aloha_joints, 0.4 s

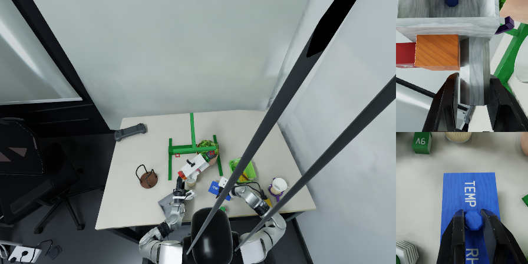R joints -37 -54 26 -20 36 55 30, 298 -93 63, 39 56 -73, 86 -50 8, 16. L joints -22 41 -46 -17 27 37 35, 350 113 132, 97 -10 21, 16 -35 -92, 24. Camera -59 41 1023, 62 -3 -78, -6 -100 -1
[-0.385, 0.723, -0.810, -0.302, 0.473, 0.646, 0.603, 0.29, -0.645, -0.944, 0.460, -0.343, 0.634, 0.962, 0.530, 0.19]

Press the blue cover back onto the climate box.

[-0.394, 0.731, -0.808, -0.309, 0.468, 0.644, 0.587, 0.00, -0.357, -1.168, 0.232, -0.631, 0.648, 0.780, 0.482, 0.00]
